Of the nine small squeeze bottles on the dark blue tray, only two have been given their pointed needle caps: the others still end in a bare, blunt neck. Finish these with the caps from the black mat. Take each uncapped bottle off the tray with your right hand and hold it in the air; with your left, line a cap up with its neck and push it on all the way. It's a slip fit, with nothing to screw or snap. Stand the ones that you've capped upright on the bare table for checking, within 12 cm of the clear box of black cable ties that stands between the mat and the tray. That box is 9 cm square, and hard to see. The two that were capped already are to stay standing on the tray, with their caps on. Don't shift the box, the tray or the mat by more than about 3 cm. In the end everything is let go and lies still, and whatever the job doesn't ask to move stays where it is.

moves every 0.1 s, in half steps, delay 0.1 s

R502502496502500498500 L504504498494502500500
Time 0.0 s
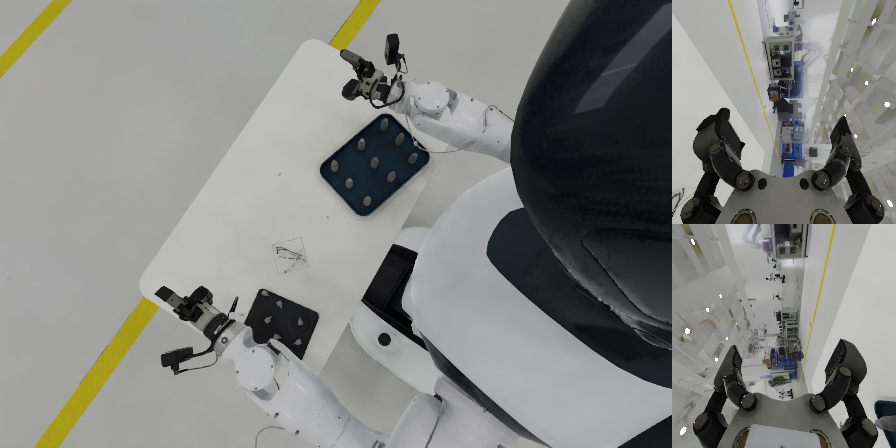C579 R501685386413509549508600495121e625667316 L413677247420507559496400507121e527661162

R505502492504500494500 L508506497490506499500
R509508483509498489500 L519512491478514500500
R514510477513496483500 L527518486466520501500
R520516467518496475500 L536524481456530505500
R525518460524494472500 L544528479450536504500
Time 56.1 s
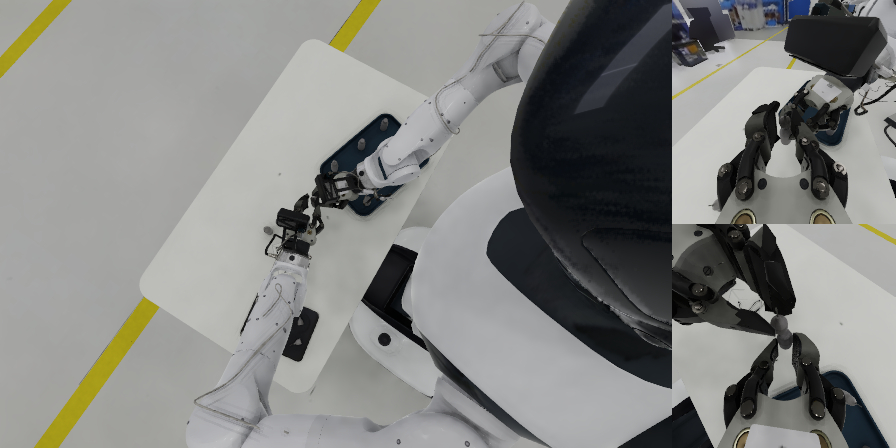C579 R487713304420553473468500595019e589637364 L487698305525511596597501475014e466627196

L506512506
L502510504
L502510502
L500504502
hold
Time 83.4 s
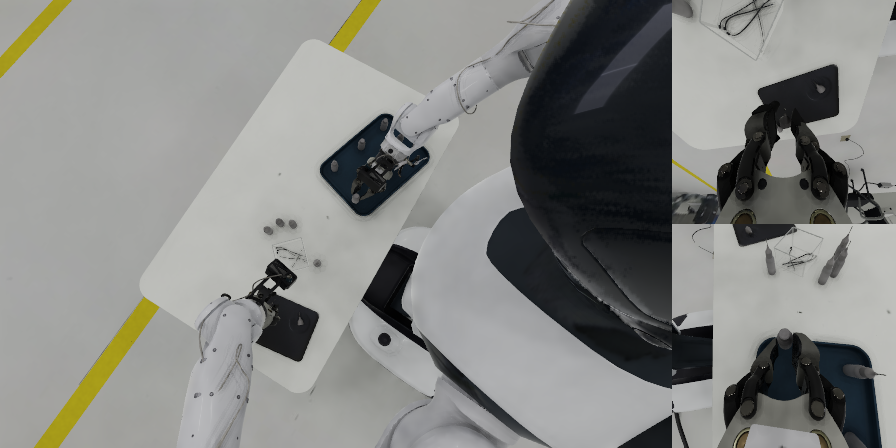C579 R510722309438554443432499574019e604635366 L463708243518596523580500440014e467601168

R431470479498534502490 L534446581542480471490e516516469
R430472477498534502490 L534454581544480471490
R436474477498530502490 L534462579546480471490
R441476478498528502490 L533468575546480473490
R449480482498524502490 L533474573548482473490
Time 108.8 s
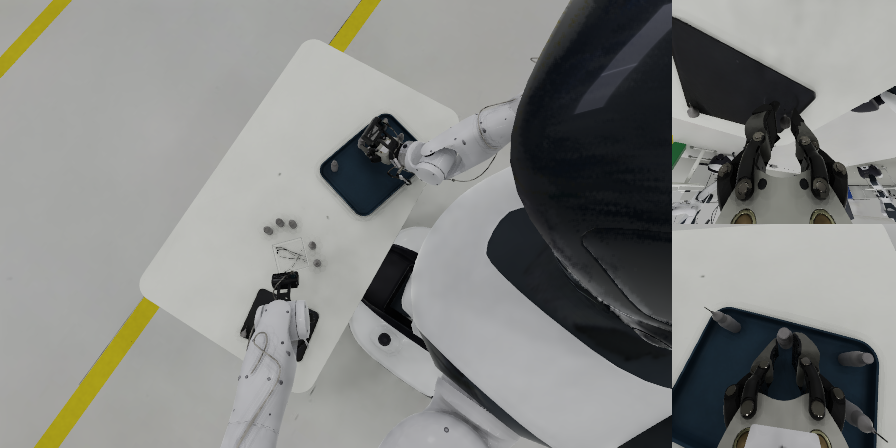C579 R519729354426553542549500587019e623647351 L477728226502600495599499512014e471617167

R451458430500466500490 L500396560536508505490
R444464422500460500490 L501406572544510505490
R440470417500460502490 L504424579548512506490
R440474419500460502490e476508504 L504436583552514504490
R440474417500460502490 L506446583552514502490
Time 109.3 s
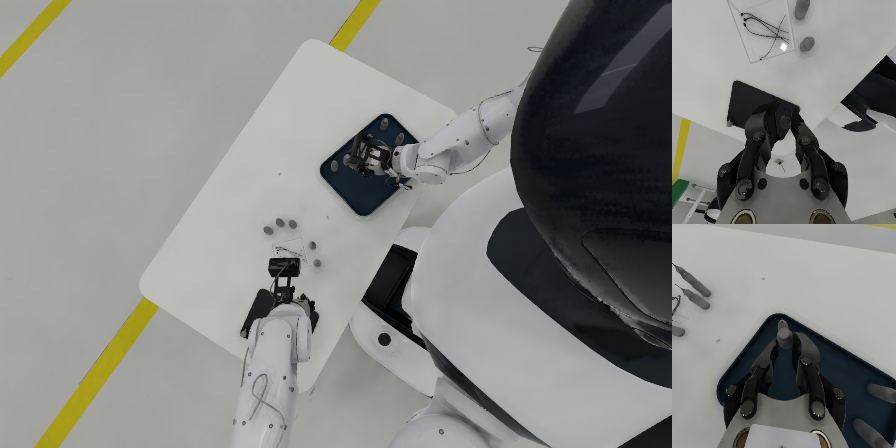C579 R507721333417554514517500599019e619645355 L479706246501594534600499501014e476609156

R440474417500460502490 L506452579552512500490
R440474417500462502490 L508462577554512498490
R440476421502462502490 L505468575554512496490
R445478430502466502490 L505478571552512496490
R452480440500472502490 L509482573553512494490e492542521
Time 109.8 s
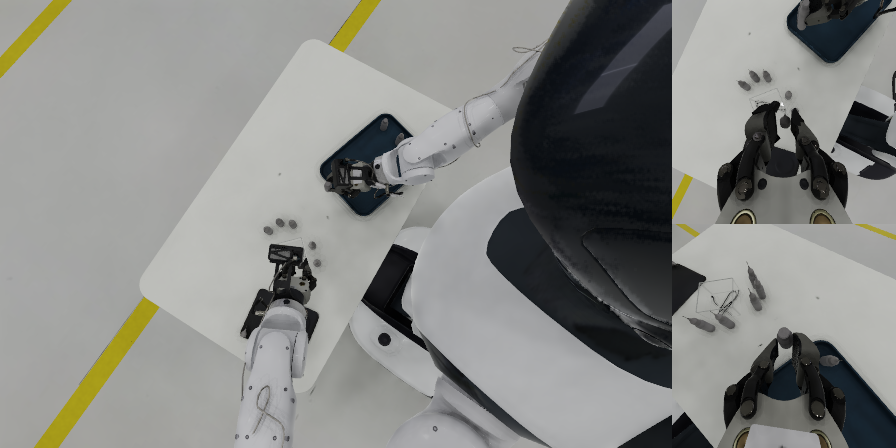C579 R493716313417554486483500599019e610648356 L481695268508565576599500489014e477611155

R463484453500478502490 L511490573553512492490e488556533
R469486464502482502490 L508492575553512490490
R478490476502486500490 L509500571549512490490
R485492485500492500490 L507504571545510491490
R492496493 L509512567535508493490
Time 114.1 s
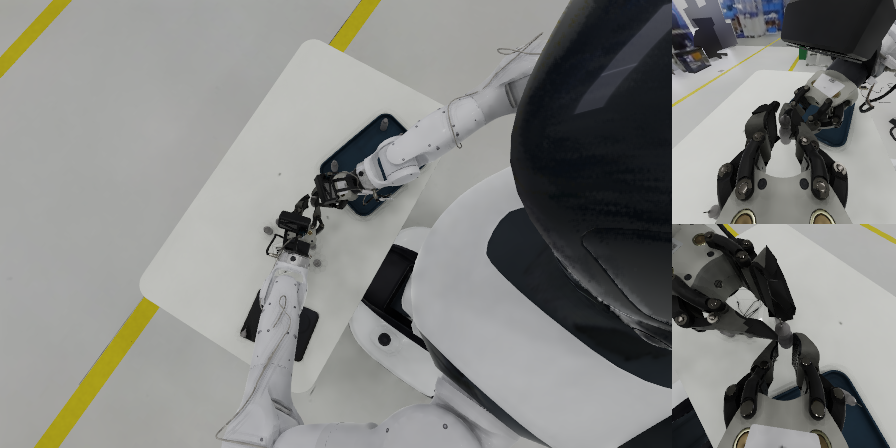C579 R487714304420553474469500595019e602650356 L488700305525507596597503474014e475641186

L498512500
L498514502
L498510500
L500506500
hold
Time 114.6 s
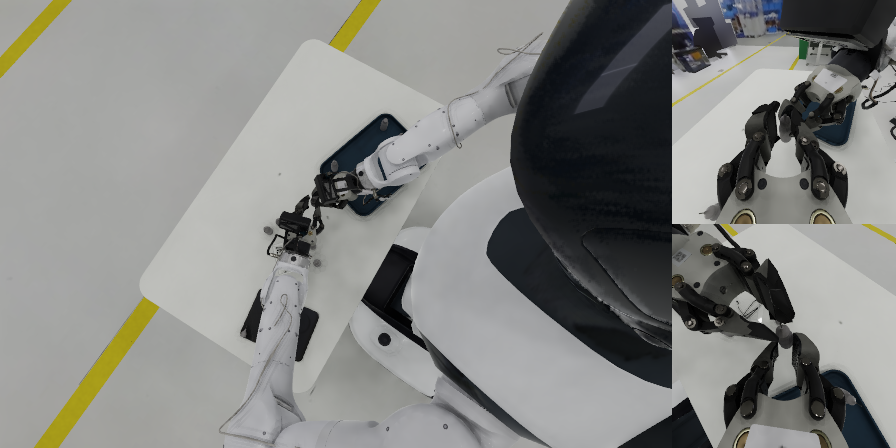C579 R487714304420554474469500595019e602650356 L487702305525507597597503474014e475642187

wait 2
L498504500
L498506500
L500506500
L502506500
L500502500500500500514
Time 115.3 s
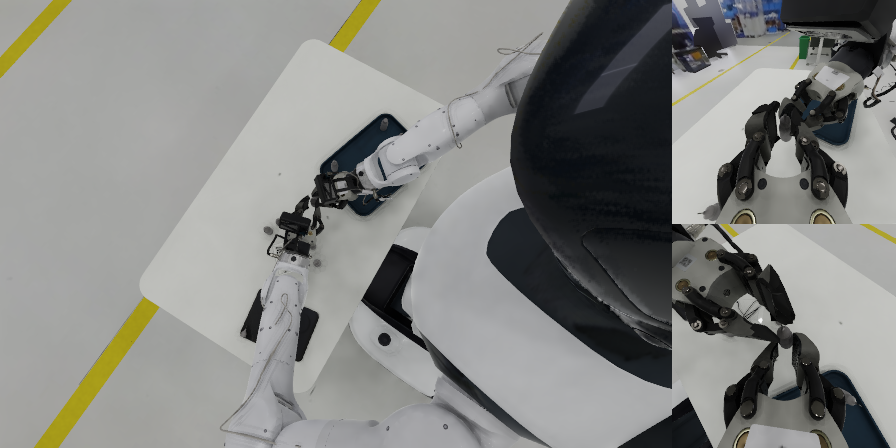C579 R487714304420554474469500595019e602650356 L487703305525507597597503474014e476642188

L500500500500500500507
L500500500500500500505
hold
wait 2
L497496492
R500500498 L495494484
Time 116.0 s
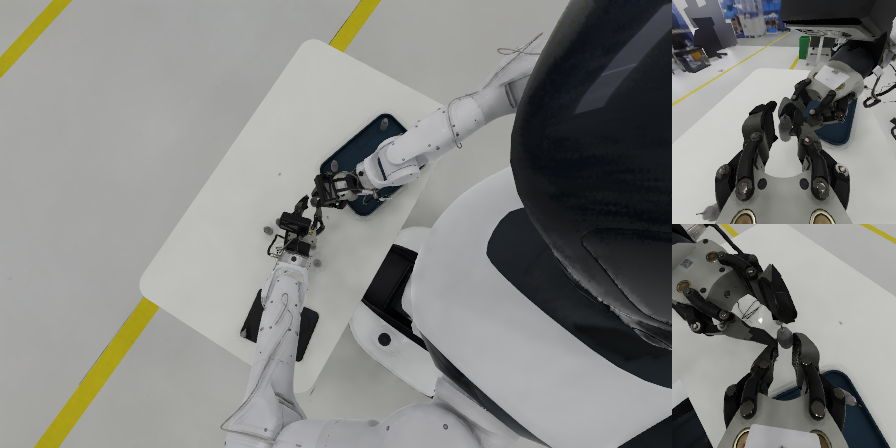C579 R487714304420554474469500595019e602650355 L488703305525506597597503474021e475641186

R498504496 L487488461498500502500
R497510492 L482482445496500502500
R493526485 L464490423482498505500
R490536477496502498490 L454498412467498508500
R486548469 L443502408459496511500
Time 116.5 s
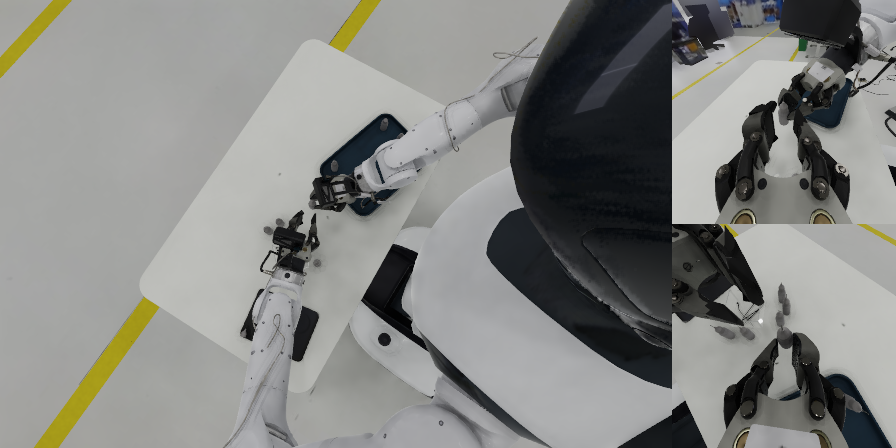C579 R484718301420553473469501595019e599653352 L480702287524524594597503474021e474631173

R482554467496502498490 L441506409455496511500
R484558467496502498490 L441508409453496511505
R486554469 L438508411453496513505
R488550475496500498490 L438510413453496513500e516454453
R490546479 L438510415453496513500e517464463
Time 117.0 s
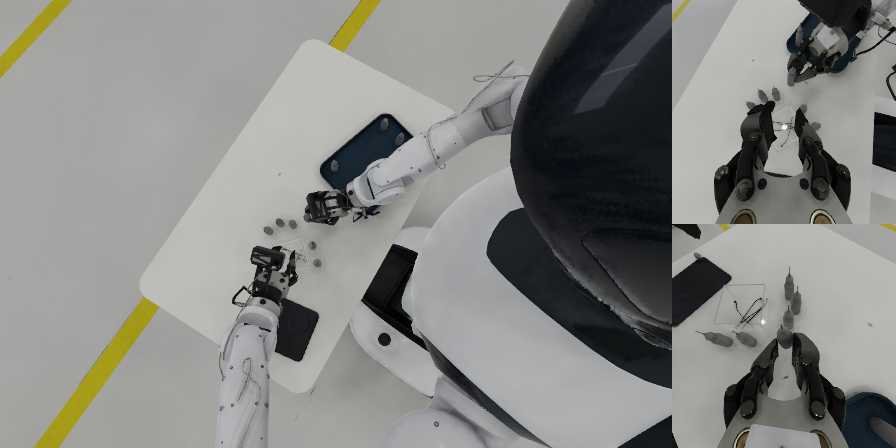C579 R480729294420553473470504595019e594659346 L468707265519561577597501475025e474616161

R493542487 L438510415451496510500
R495538490 L440508415451496510500
R496530494 L438508417453496513500
R498524496 L440508417453496511500
R500518498 L440510415453496511500
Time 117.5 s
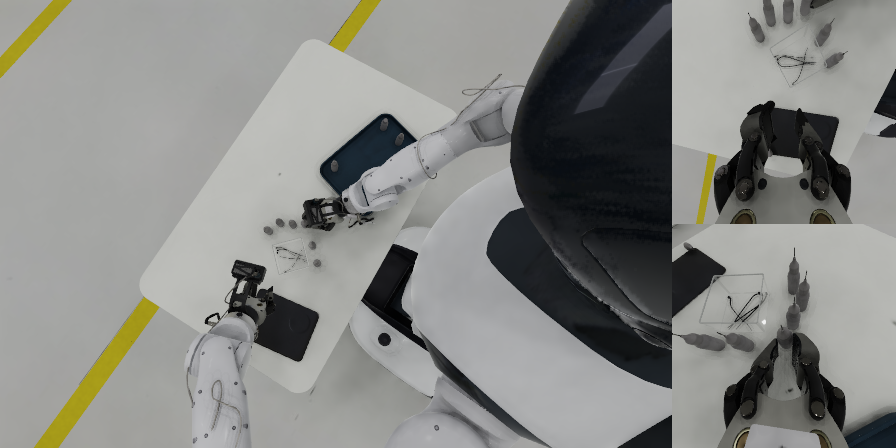C579 R478736293420553473470504595019e590662342 L454711242510590542598499478025e475611157

R502512498 L438512415451496512500
R502508498 L444514420453496511500
R504506498 L447512424455496509500e486514521
R504506498500500500515 L457510435463496507500e491516519
R504506498500500500515 L465510451471496506500
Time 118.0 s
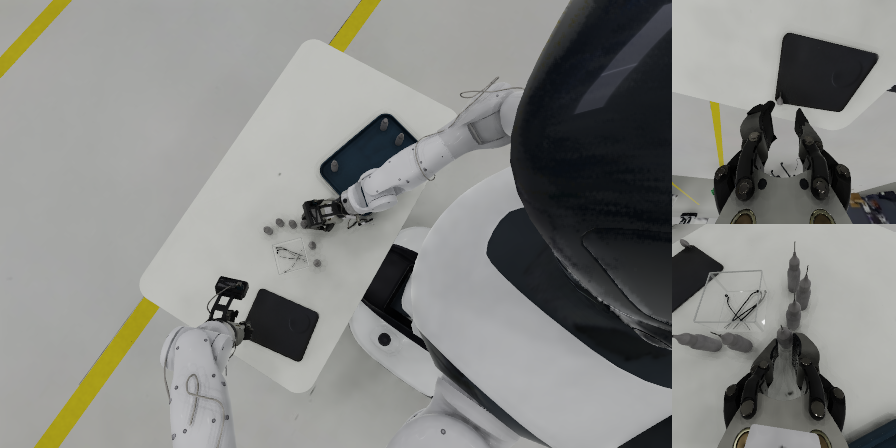C579 R478738293419553473470504595020e589663341 L440714221500600502598500482025e473610160

R504506498500500498513 L478508466480498503500
L485504481488500501500
L492500493
hold
hold
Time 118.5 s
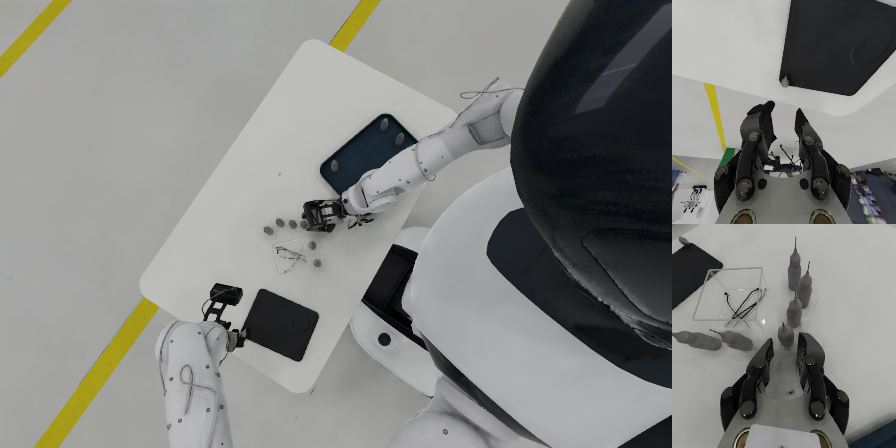C579 R478738292420553473470504595033e590662341 L437715216499600492598499482025e471612163

hold
R504490502 L500502500
R510478503 L500506500
R521454512 L500514500500506500500
R531434516 L500522500500508500500
R538428527 L502534498500510500500
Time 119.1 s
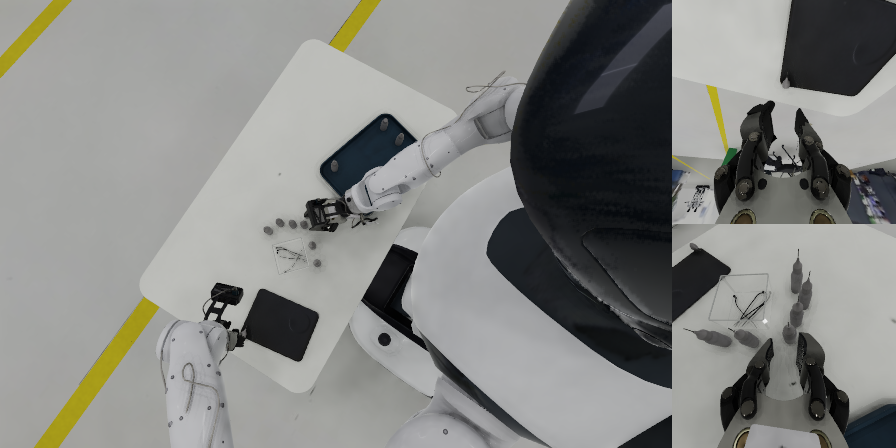C579 R482730293420553472470505595033e595659346 L436718216499600492598500479025e471613164

R544430535 L504540498500512500500
R561448567502500500500 L506544496498510498500
R576462588504500498500 L504544496498508498500
R586486609506500496500 L502540498
R584494611504500496500 L502538498500504500500
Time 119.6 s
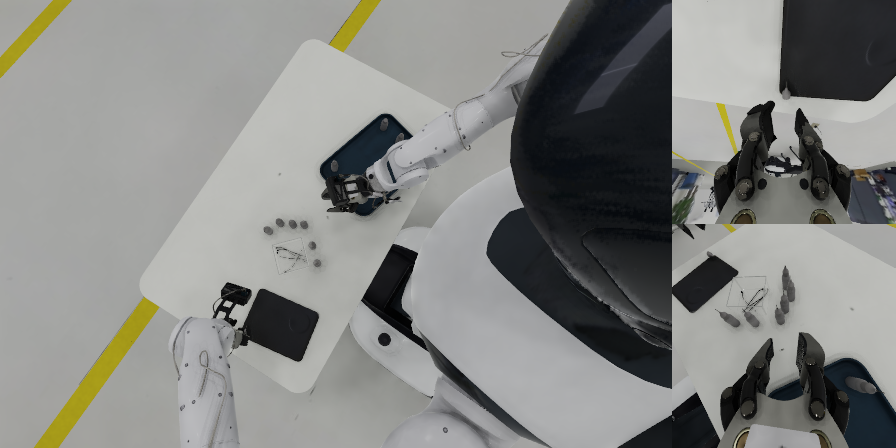C579 R498718307421553471468504595033e609646357 L437728216498600491596499472025e470617167

R585504619506502494500 L500532498
R584502616506500496500 L502528498
R586502615506500496500 L500520498
R585504619506502494500 L502516500
R586504617504502494500 L500512500
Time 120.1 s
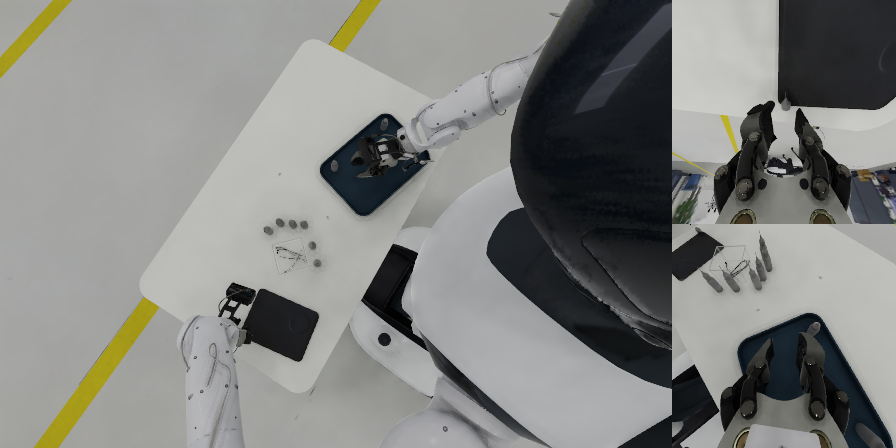C579 R518718333422556472468503595033e624629363 L437733216498600491596499470025e470620170

R585504619506500494500 L502510500
R585504619506500494500 L500506500
R584502616506502496500
R580502610506502496500
R577504602506500494500
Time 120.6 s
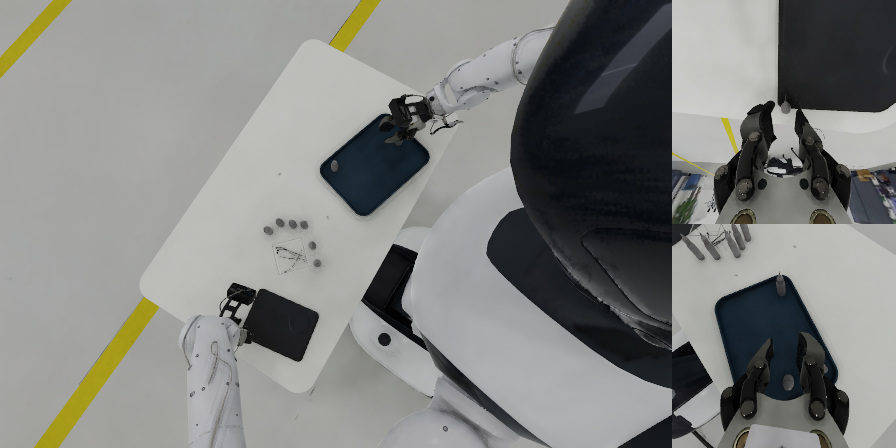C579 R538718359424559473467501594033e630617364 L437735216498600491595499470025e470620170

R566508589504500494500
R554510578
R536518559
R521526544504500498500
R505524520
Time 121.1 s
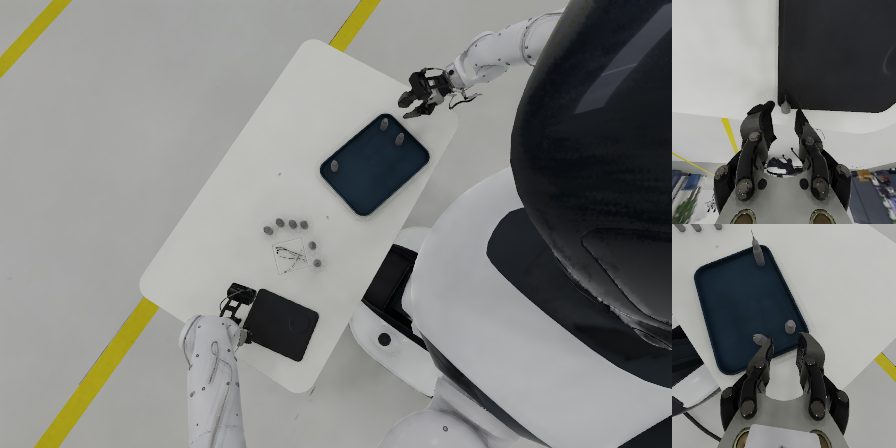C579 R550721376426562474467499594033e631616364 L437735216498600492596499470025e470620170

R495518508
R494508502
hold
hold
hold
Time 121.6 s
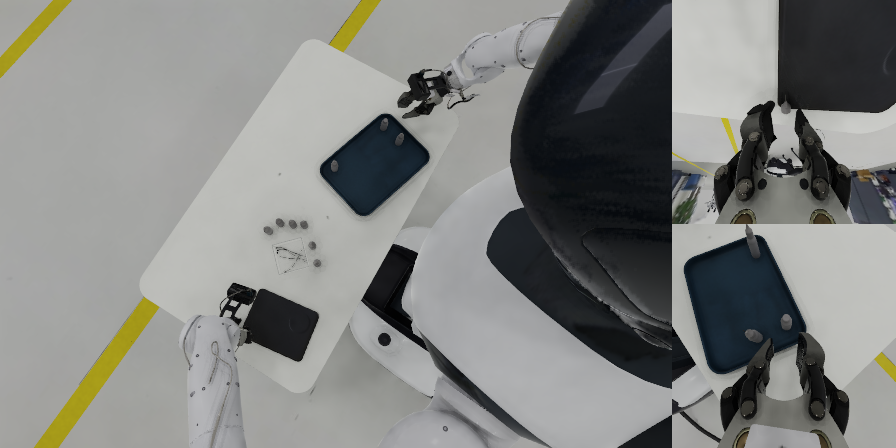C579 R549724377426562474467499594033e629620364 L437735216498600492596499470025e470621171

hold
R494504500 L500502500
R488512497 L500506500
R479528492 L502514500
R471536490 L502520500
R477526492 L502516500
R480520495 L500512500
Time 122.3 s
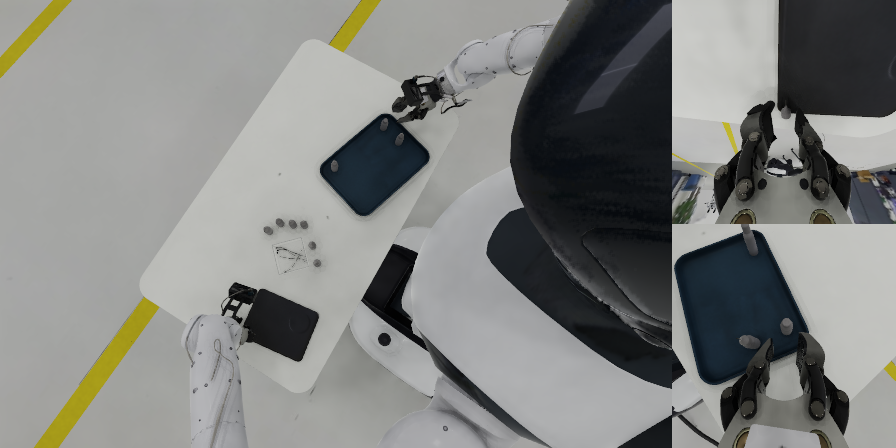C579 R545729375426562474466500594033e626624363 L437738216498600492596499470025e470622172

R482520499 L500510500
R480520497 L502510498
R486514497 L502508498
R488512499 L500506498
R490512499 L500506500
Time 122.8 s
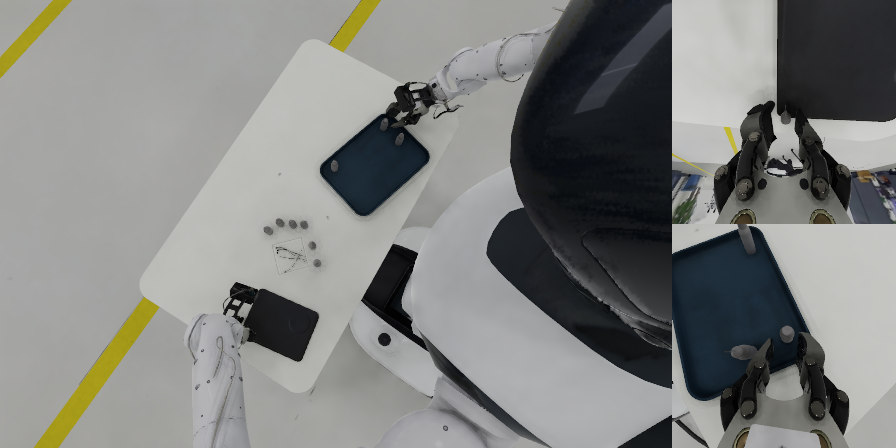C579 R542734374426562474466500594033e624629363 L437740216498600492596499470025e469623173

R490512499 L500506500
R490510499 L502506500
R492508501 L500506498
R492508501 L500504498
R496506502500500500467 L500502498500498500474
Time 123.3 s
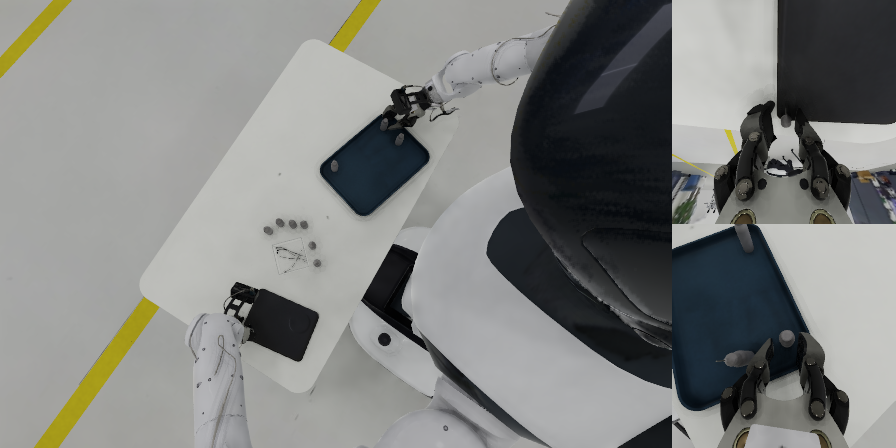C579 R539736373426561474466500594033e622631363 L437741216498600492596500470025e469624173

R500504502500500498467 L500502500500498500474
R502502500500500498480 L500502500500500500486
R500500500500500500482 L500500500500500500486
R500500500500500500482 L502500500500500500486
R502502500500500500482
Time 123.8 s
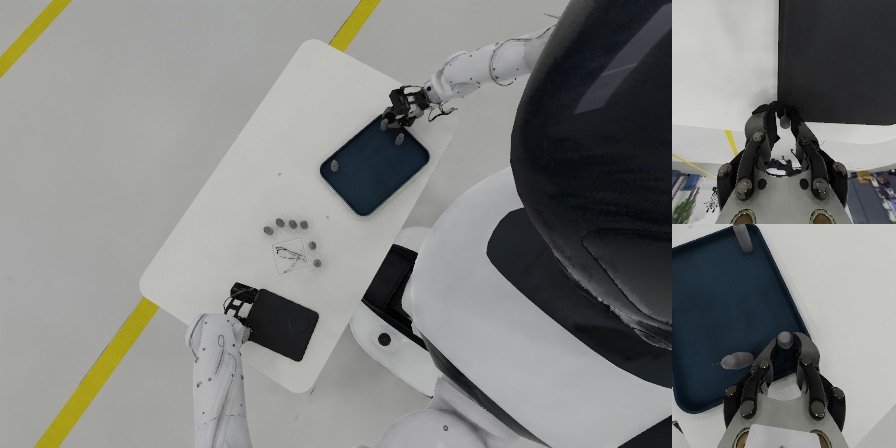C579 R539736374426562474466500594019e622630363 L437741216498600492596500471014e470623173

R502490500 L502488500
R502478500 L500476500
R491456489 L500444504502500500490
R481440481 L501420508504500498490
R456440449 L512398531516500497490
R438448423 L522388550527498494490
